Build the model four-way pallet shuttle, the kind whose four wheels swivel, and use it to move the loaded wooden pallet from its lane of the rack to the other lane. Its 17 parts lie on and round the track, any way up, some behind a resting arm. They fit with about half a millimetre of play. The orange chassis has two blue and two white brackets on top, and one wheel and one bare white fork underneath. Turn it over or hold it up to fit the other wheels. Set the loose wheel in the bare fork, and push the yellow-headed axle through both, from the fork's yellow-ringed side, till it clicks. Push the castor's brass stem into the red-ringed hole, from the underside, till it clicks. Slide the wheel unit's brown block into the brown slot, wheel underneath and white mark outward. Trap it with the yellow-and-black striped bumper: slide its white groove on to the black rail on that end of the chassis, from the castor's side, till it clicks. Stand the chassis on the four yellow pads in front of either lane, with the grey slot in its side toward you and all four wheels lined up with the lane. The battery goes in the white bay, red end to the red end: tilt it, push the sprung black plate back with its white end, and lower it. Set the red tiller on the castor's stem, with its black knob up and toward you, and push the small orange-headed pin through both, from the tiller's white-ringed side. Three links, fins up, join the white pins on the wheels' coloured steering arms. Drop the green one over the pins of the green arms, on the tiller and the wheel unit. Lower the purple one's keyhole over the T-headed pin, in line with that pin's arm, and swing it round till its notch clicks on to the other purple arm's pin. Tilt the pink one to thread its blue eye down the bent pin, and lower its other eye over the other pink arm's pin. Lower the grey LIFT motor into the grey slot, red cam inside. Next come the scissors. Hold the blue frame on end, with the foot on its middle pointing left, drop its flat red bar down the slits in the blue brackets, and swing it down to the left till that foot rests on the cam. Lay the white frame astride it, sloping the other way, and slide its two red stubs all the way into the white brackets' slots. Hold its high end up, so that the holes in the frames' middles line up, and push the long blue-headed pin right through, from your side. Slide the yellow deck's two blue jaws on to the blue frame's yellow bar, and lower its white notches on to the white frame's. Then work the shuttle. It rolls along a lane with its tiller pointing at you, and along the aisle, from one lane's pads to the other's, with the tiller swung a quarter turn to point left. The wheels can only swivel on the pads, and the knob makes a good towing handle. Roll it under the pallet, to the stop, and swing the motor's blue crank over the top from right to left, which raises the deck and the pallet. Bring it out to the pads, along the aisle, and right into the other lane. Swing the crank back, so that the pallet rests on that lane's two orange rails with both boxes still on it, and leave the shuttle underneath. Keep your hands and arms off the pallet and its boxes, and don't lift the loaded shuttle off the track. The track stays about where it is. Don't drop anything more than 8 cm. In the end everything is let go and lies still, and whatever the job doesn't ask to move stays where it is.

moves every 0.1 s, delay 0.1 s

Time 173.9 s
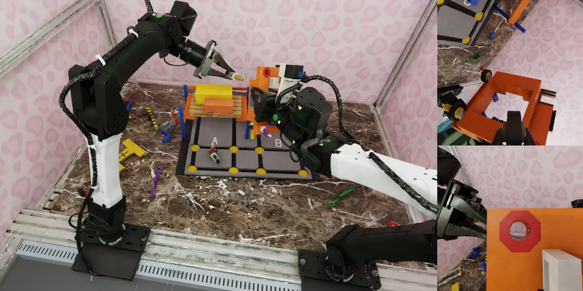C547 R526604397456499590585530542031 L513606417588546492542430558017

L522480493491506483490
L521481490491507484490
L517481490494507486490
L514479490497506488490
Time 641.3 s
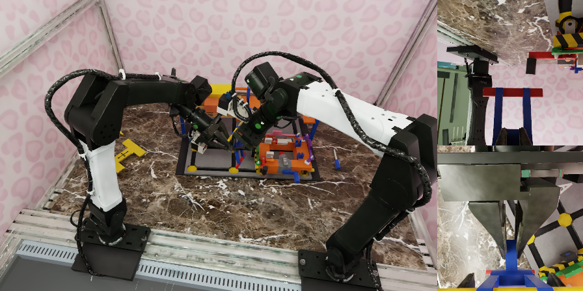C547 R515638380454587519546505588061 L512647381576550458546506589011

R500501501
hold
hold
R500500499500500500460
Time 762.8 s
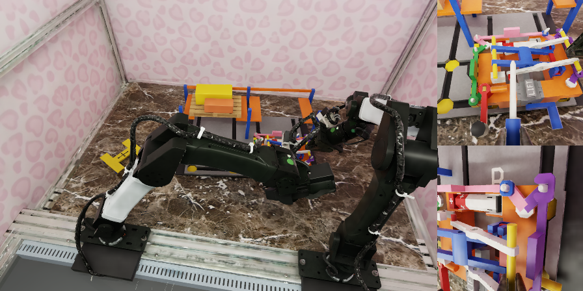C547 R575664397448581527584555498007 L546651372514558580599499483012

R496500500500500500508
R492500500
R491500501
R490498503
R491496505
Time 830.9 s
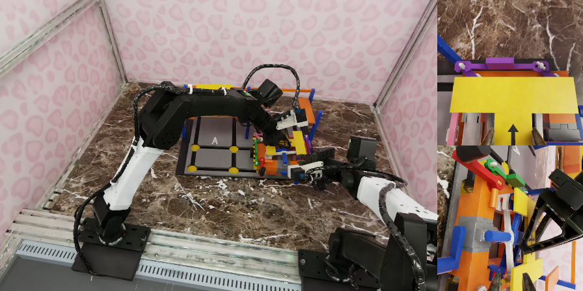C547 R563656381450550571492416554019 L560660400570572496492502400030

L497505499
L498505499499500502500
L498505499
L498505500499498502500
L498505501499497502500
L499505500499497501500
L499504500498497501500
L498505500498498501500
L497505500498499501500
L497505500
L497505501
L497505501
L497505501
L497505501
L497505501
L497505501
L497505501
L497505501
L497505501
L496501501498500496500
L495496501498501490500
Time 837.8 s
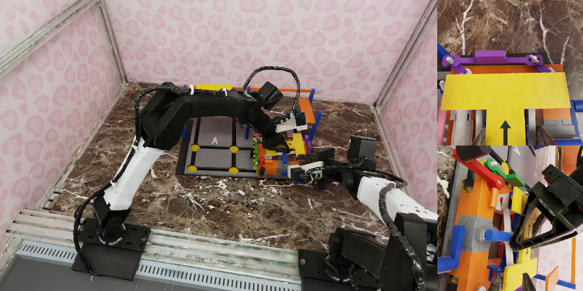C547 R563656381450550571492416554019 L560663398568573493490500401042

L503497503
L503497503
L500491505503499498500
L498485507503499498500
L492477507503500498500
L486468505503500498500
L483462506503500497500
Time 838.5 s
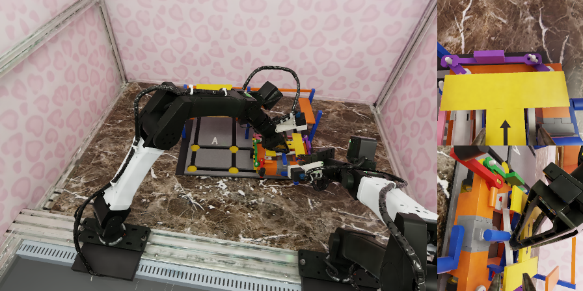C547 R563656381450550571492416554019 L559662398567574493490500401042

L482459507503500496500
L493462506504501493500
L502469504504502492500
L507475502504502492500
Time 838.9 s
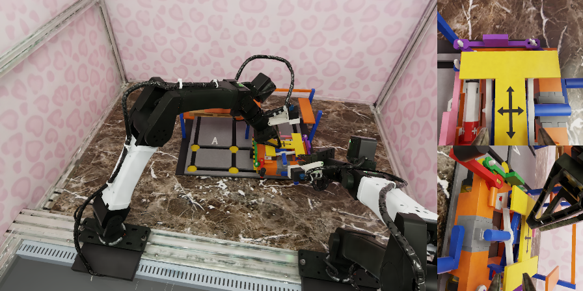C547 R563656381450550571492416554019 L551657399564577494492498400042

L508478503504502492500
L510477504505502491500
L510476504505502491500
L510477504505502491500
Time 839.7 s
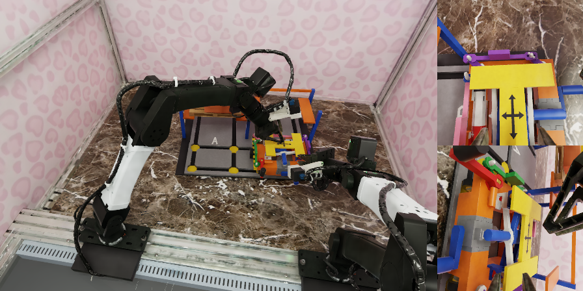C547 R563656381450550571492416554019 L553652400568573495490502400042

hold
hold
L500502501
L500502500
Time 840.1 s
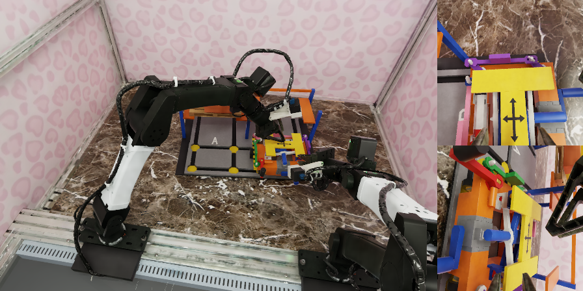C547 R563656381450550571492416554019 L554651400569572495490503401042

L500502500
L500502500
L500502500
L500502500
L500502500
L500502500
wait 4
R508492504495504504500 L500501500500500500494
R516485508490508508500 L500500500500500500494
R521478511486511512500
R521476509484512515500
R518486504481511517500 L498498488500495501500
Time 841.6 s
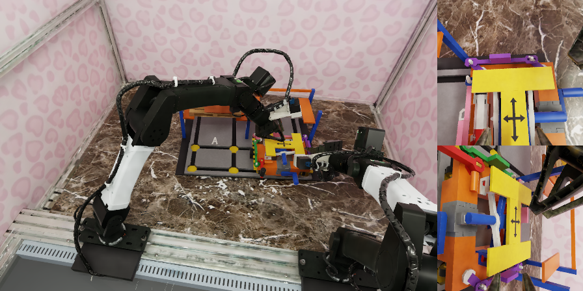C547 R569650385454552572502420560019 L553651400569572495490503401037

R517494501480511519500 L497495475500491502500
R517500500480511520500 L490492465501484503500
R516502499482511520500 L490481459503480500500
R509500498487507516500 L494476474505483497500
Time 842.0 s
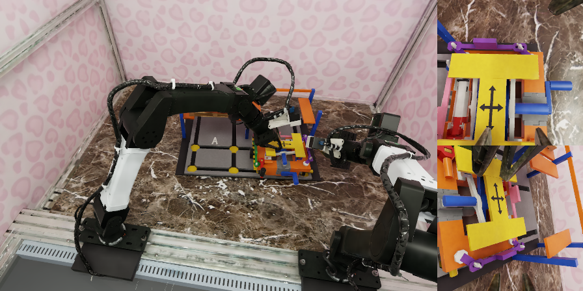C547 R578648387456558569522433571019 L550654391564577498498499400037

R509500499488508516500 L490478483505479495500
R512500500487509518500 L485485485505476494500
R509499500490507515500 L484493490503479496500
R511500500490508516500 L483490486504479493500
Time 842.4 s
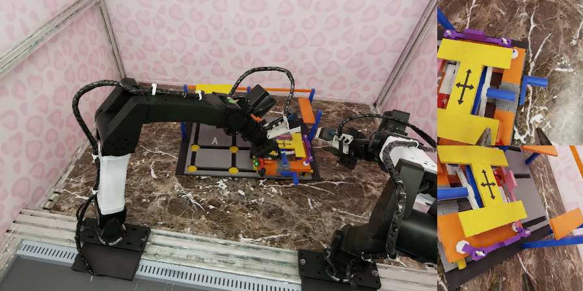C547 R584649388456561567539446575019 L546651381563577511514502401037

R512500500489509517500 L482488486504477490500
R518501501488511520500 L473500484504475490500
R520502502487512521500 L476503485504476488500
R510500499491508517500 L486500496504481489500
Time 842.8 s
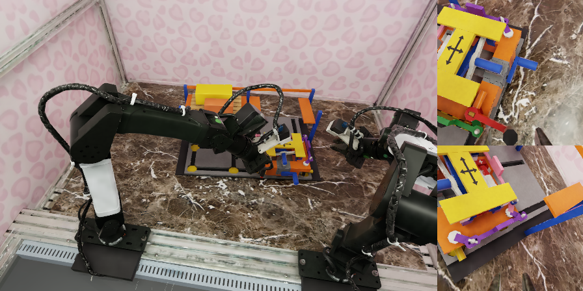C547 R591650389457562565554460574019 L538652372563574522530503405037

R509500498491508518500 L489501502503483489500
R511499498491509519500 L491499504503485489500
R510499499492508517500 L492498503503488490500
R508500498493507516500 L495496501503491491500
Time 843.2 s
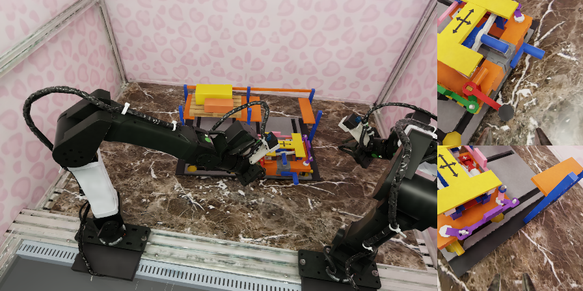C547 R597652390456562565567474570019 L533657370563571531543501410037

R505499497494506515500 L497494503504492492500
R506499498495506515500 L496494502504493493500
R505498498495505514500 L496495502503494494500
R500498498497503512500 L497494502503495495500
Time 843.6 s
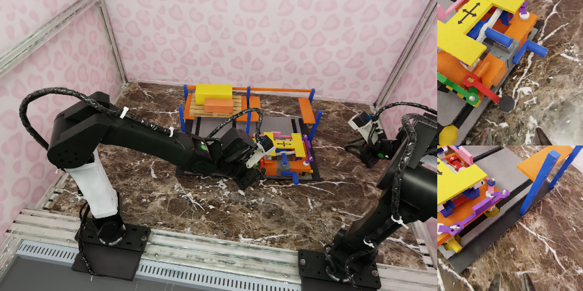C547 R602653390455562565574485565019 L531658369564569535548500412037

R499497498497502511500 L498493503503496495500
R500497498497503511500 L498493503503497496500
R502498498497503511500 L498494502503497496500
R502498498497504511500 L498494502503497497500
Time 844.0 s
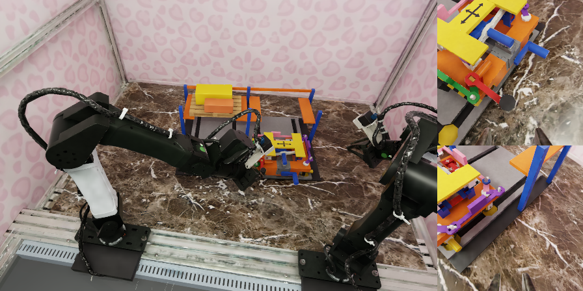C547 R604653390455561565578491563019 L531658369564568536549500413037

R500498498498502510500 L498495502503497497500
R496497499499501509500 L499495502503498498500
R495496499499500507500 L499496502
R494495499500500507500 L500498502
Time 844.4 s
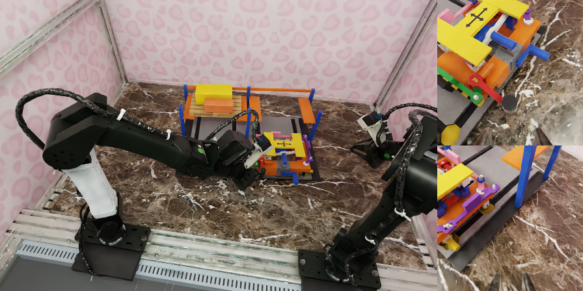C547 R606654390454561565580496560019 L531657370565566539551501414037

R494496499500499506500
R494496499500499506500
R495497499500499505500
R496498499500499503500
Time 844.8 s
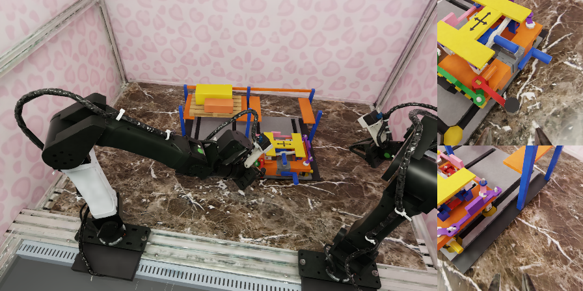C547 R605653390452560565580499560019 L531656370565565540551501414037

R498499499
hold
hold
hold
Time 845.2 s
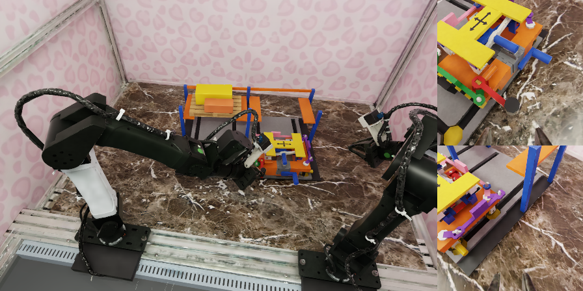C547 R604653389450558564580501560019 L531656370565565540551501414037

hold
hold
hold
L505507505
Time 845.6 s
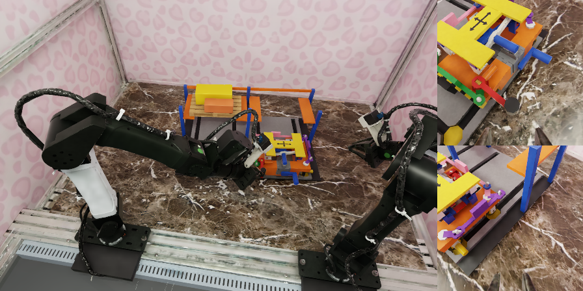C547 R604653389450558564580501561019 L531656370565565540551501414037

L509511509
L510512510500499500500
L512512510
L514506510
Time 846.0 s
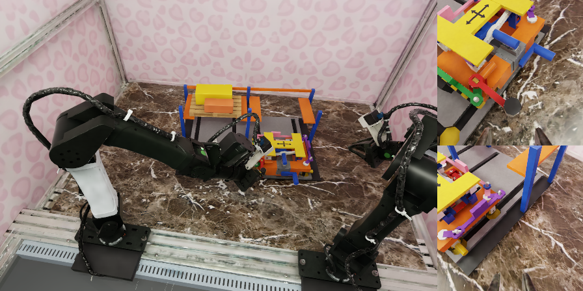C547 R604653389450558564579501561019 L531660371564566539551501414037

L515503510
L515502509
L514499508500501497500
L513499508
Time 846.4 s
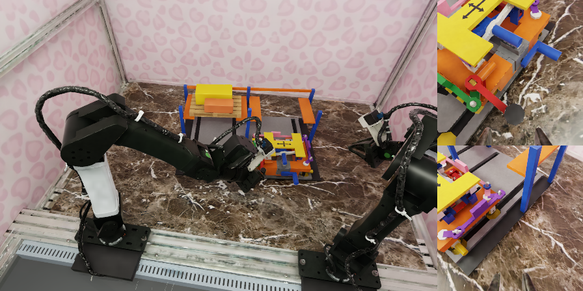C547 R604653389450558564579501561019 L533663372563566540552502415037

L513499508
L514501508
L513500507
L511498506
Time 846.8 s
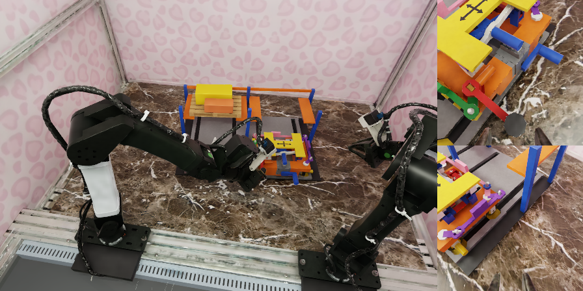C547 R604653389450558564579501561019 L535664373564566539552501415037

L509496506
L509495505
L508496505
L508496505
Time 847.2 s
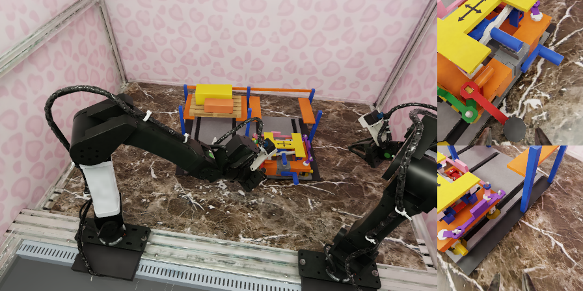C547 R604653389450558564579501561019 L535664374564566539552501414037

L507497504
L504499502
hold
hold
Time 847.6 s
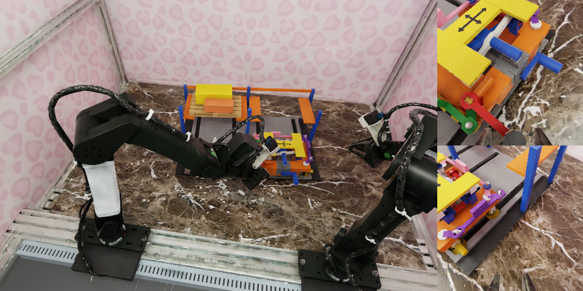C547 R604653389450558564579501561019 L537663375565565539551500414037

hold
L500500500500500500495
L500500500500500500495
L500500500500500500492
L500500500500500500492
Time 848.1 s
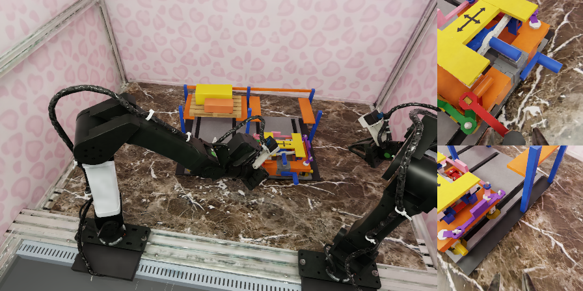C547 R604653389450558564579501561019 L537664375565565539551500414032

L500500501500500500492
L500500500500500500492
L500500500500500500492
L500500500500500500492
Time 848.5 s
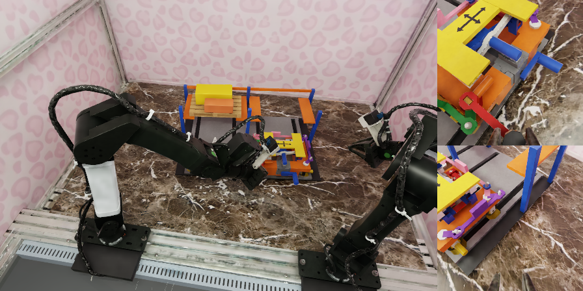C547 R604653389450558564579500561019 L537664375565565539551500414020

L500500500500500500492
L500500500500500500493
L500500500500500500495
L500500500500500500495
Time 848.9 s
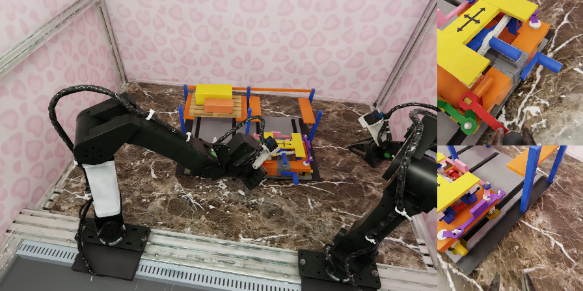C547 R604653389451558564579500561019 L537664375565565539551500414017

L500500500500500500506
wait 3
L497499501
L495499502
L492499503
L489499504
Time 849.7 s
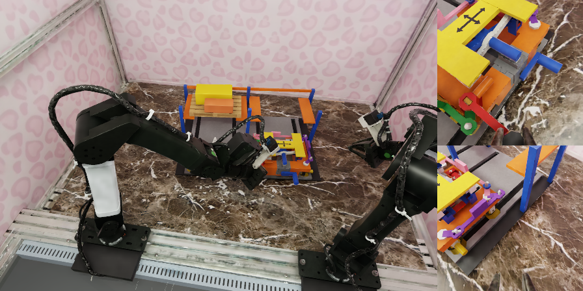C547 R604653389451559564579500561019 L537664375565565539551500414017

L486499503
L486500502
L486500502
L488500502
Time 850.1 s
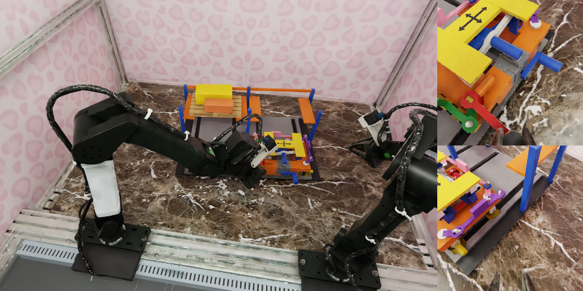C547 R604653389451559564579500561019 L536663375566565538550499413017

L489500502
L489500502
L489500502
L490500502
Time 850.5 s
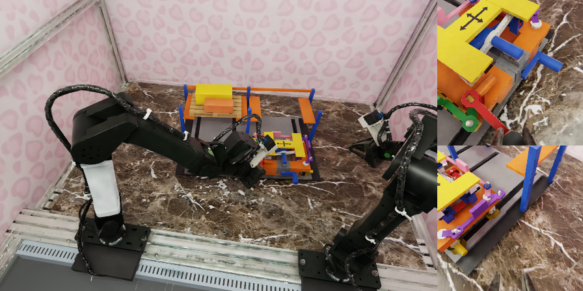C547 R604653389451559564579500561019 L536663375567565538550499413017

L494500502
L496500501
L497500500
L498500500
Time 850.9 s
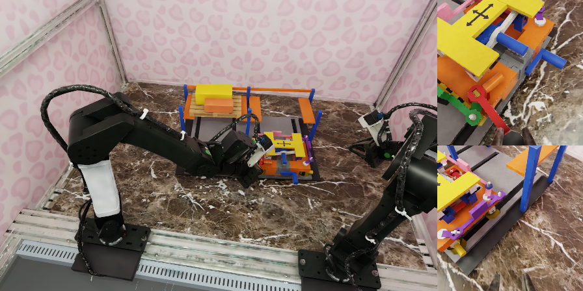C547 R604653389451559564579500561019 L534663376566565538551499414017

hold
L496500502
L494500503
L492500504
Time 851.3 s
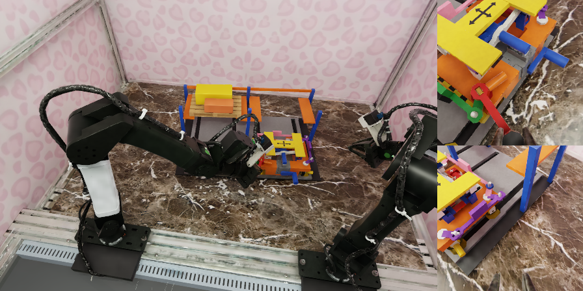C547 R604653389451559564579500561019 L533663376565565539551500414017

L492500505
L494500504
L495500504
L497500502
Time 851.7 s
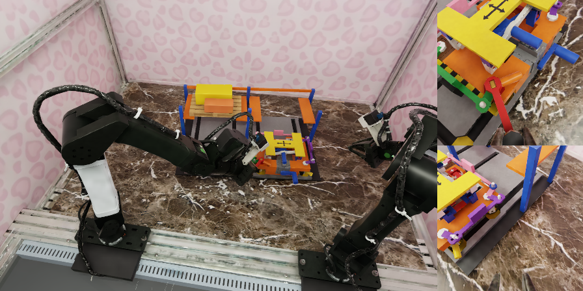C547 R604653389451559564579500561019 L530663378564565541553501415017

hold
L502500498
L503500497
L503500497
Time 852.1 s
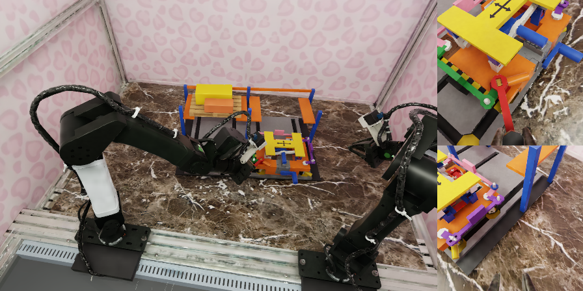C547 R604653389451559564579500561019 L529663379564565541553502415017

L503500497
L503500497
L503500497
L502500498
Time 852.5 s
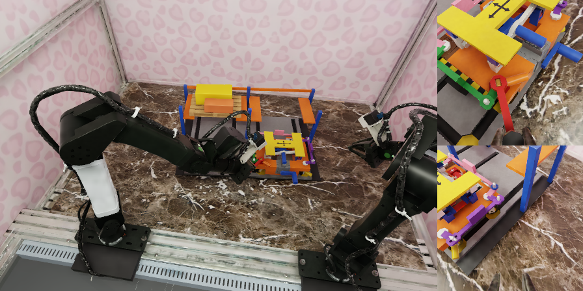C547 R604653389451559564579500561019 L529663379564565540552501415017

L502500498
L502500498
hold
hold
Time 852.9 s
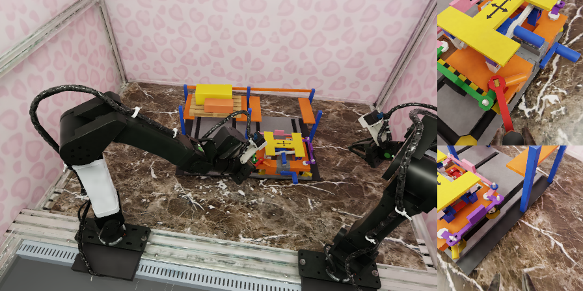C547 R604653389451559564579500561019 L529663379565565539551500414017

hold
L498500503
L496500506
L495500507
L494500508
L493500510
L492500511
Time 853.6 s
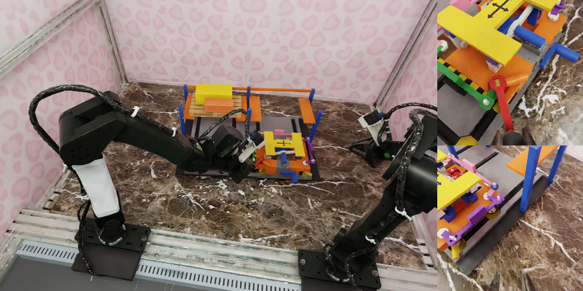C547 R604653389451559564579500561019 L529663380566565537550498414017

L492500511503499501500
L493500509503499502500
L495500507503498502500
L495500507502498502500
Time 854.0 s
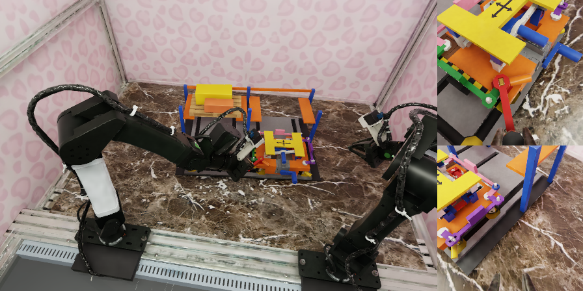C547 R604653389451559564579500561019 L528663381567565537550498413017

L495500507502498502500
L495500507502498502500
L496500506502498501500
L496500505
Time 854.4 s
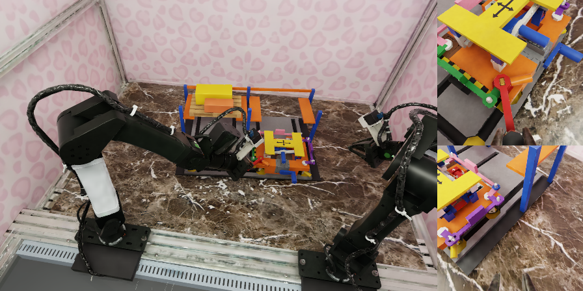C547 R604653389451559564579500561019 L527663382567565537550499413017

L497500503
L497500503
L498500502
L499500502
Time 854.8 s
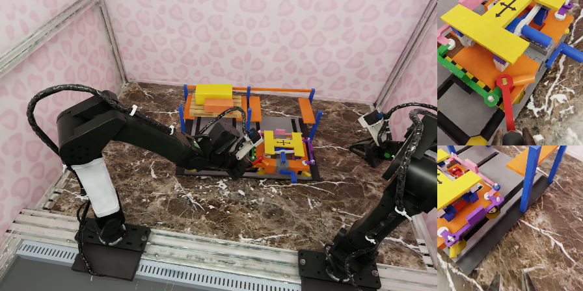C547 R604653389451559564579500561019 L527663382566565538550500414017

hold
hold
L498500505
L497500508
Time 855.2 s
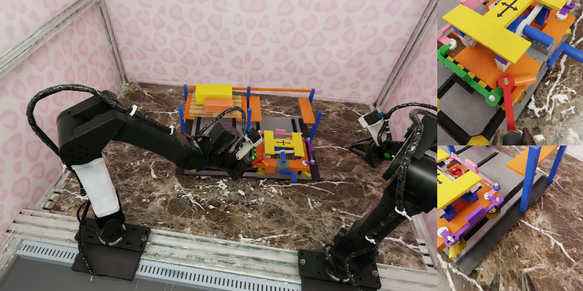C547 R604653389451559564579500561019 L527663383566565539551500414017

L496500509
L498500508
L500500506
L501500505
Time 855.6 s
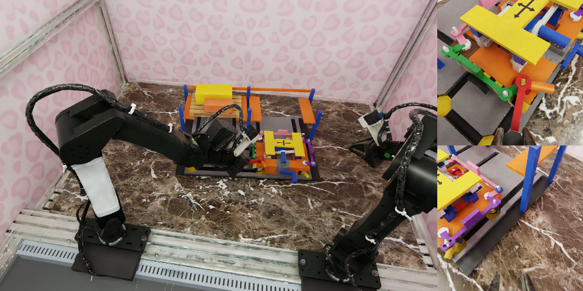C547 R604653389451559564579500561019 L525663386564565541553501415017

L502500505
L503500502
L505500499499503500500
L506500497499503500500
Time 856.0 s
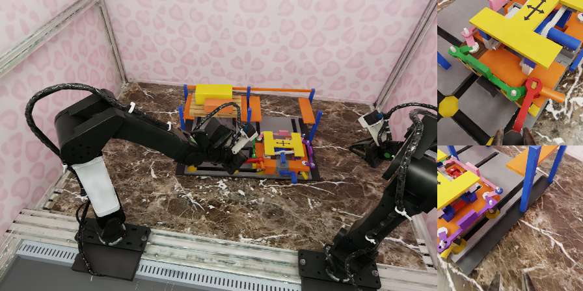C547 R604653389451559564579500561019 L524663388564564542553502415017

L506500497499503500500
L506500497499503500500
L506500497498503500500
L505500497498503500500
